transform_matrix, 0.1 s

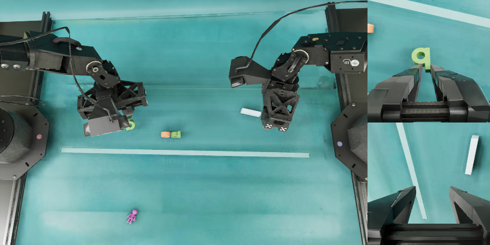R 41 -185 82, -34 8 -94, 91 -20 -35, 36. L 50 168 57, -26 -11 -96, -21 98 -5, 6. Camera -137 11 692, 27 1 -96, 0 -100 -1
right matrix: 0.219 0.913 -0.345 0.041 0.976 -0.203 0.080 -0.185 0.003 -0.354 -0.935 0.082; gripper: 0.036
left matrix: -0.942 -0.208 -0.264 0.050 -0.186 0.977 -0.105 0.168 0.280 -0.050 -0.959 0.057; gripper: 0.006

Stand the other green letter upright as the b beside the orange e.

right matrix: 0.218 0.913 -0.344 0.041 0.976 -0.203 0.080 -0.185 0.003 -0.354 -0.935 0.082
left matrix: -0.986 -0.146 -0.082 0.040 -0.139 0.987 -0.084 0.149 0.093 -0.071 -0.993 0.062; gripper: 0.000
